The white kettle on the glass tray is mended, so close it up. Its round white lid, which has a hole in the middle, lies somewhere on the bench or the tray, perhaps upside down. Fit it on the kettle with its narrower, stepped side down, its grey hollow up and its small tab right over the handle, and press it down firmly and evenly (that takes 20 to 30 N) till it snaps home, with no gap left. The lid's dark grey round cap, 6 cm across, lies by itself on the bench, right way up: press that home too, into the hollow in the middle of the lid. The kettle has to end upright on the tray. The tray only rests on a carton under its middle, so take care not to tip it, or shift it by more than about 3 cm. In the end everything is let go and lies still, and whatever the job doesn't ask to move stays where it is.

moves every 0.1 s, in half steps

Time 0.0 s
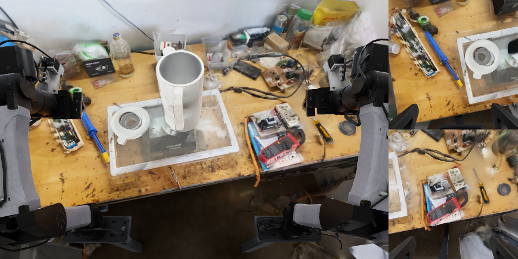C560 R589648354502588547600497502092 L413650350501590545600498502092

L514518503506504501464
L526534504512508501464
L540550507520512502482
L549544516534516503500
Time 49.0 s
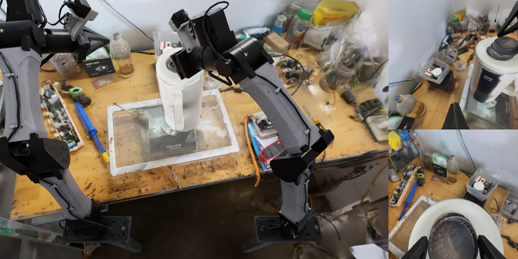C560 R490631382447560560575501566063 L442625390574544550552510415000

R500468504510504505490
R498470504510502505490
R498468504510502505490
R498472504510502505490
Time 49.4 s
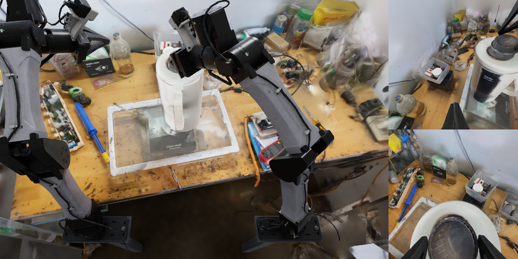C560 R490629382447558561576500565063 L442625390574544550552510415000

R498482502508502503490
R500490504
R500492504
R500492504
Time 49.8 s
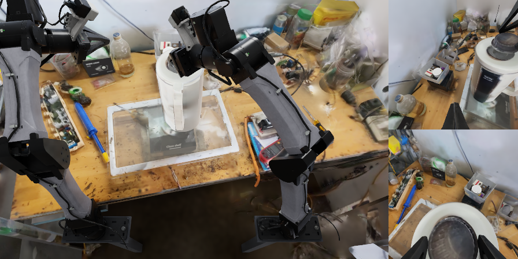C560 R490628382447557563576499565063 L442625390574544550552510415000

R500492502
R500496500
hold
R502496498
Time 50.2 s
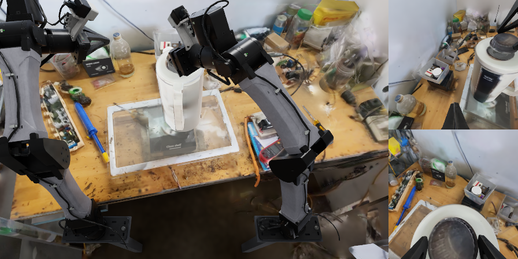C560 R489629383447557563576499565063 L442625390574544550552510415000

R504492496
R504490496
R504490496
R502492496
R502490496
R502492496
R502492496
R502492496
R502492496
R502494496
R502496498
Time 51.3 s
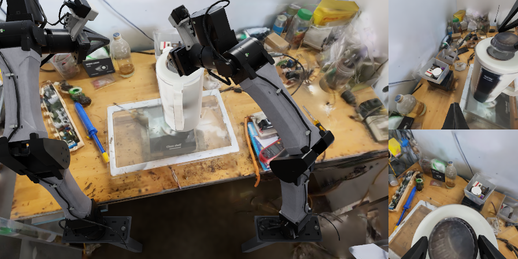C560 R490628383447556563576499565063 L442625390574544550552510415000

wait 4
R500514500496500498490
R502524500492500495490
R502532500492500495490
R502540500492500495490
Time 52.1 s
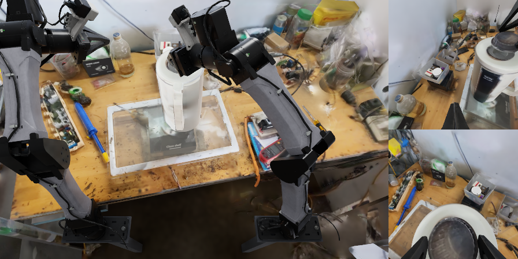C560 R490629382447557563576499565063 L442625390574544550552510415000

R502544500492500495490
R500532504
R498522504498500500490
R500528502494498497490
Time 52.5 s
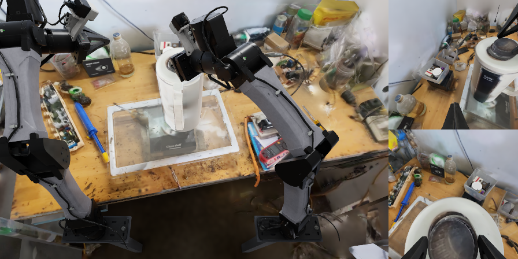C560 R490633382449559562576499564063 L442625390574544550552510415000

R500540500491498493490
R502552498487498491490
R505566494483498486490
R509576491479498484490
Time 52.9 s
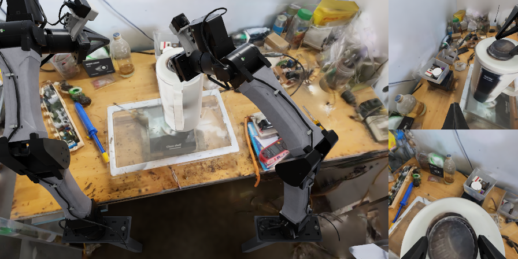C560 R490635383449559563577498564063 L442625390574544550552510415000

R509578487475498482490
R509574485475498482490
R512580483476498480490
R514584481474498480490
R514590481472498477490
R516596479470498475490
R516600477468498475490
R516604477466498473490
R516602479468498475490
R516600479468498475490
R516600479468498475490
R516600479468498475490
R516600479468498475490
R516600479468498475490
R516598479468498475490
R514598477470498475490
R510572483477498482490
R507546487485498489490
R505522494493500493490
R500496498500500500490
R502500496498500498520
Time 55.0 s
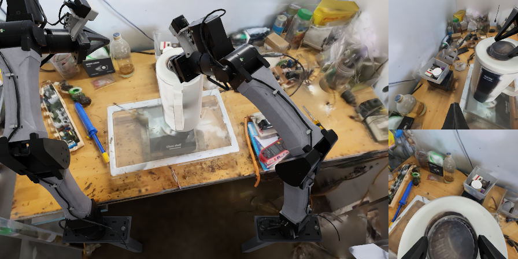C560 R490636383450560562577498564064 L442625390574544550552510415000

R502500496498500498520
R502500496498500498516
R498494500
R496490502
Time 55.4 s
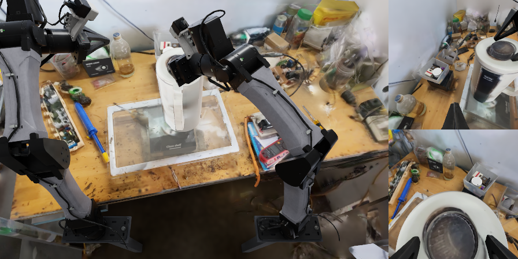C560 R491637382451562561577498564082 L442625390574544550552510415000

R496490502
R500480496
R505470492
R514456481
R518450473
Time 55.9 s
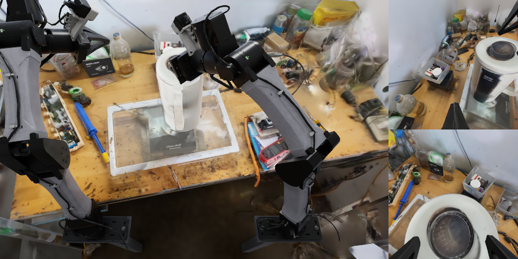C560 R493631381450560562577498564082 L442625390574544550552510415000

R542456480498494498500
R561464487496488498500
R551490494494486495500
R564502508496484496500
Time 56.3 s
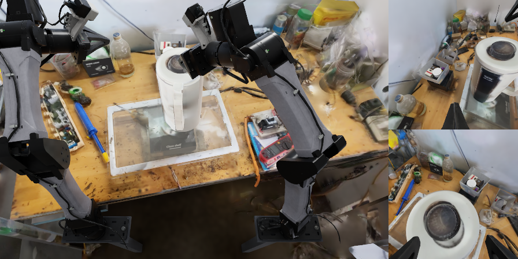C560 R500626380449561560575498566082 L442625390574544550552510415000

R568494508502476498500
R579486511504472502500
R585476511510470505500
R582470505513466509500
